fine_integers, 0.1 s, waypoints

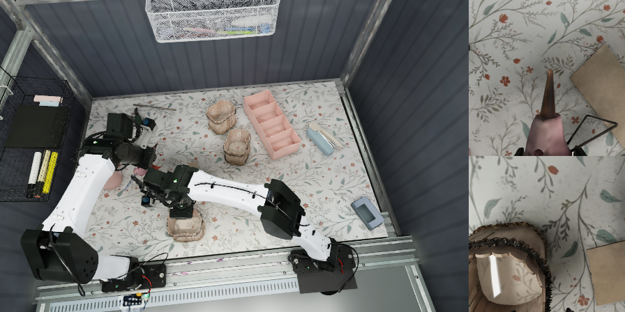R 181 135 102, 1 20 -98, 100 -5 0, 32. L 349 228 170, 40 -16 -90, -44 -90 -3, 32. Camera -83 -29 936, 47 -2 -88, -9 -100 -2
18065,13524,10197,-21683,-20677,-2241,3197,34895,22836,17018,29161,-6918,6724,3190

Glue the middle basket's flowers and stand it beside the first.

23319,7855,13955,-21780,-20675,-2089,3162,34891,22825,16945,29119,-6936,6659,0
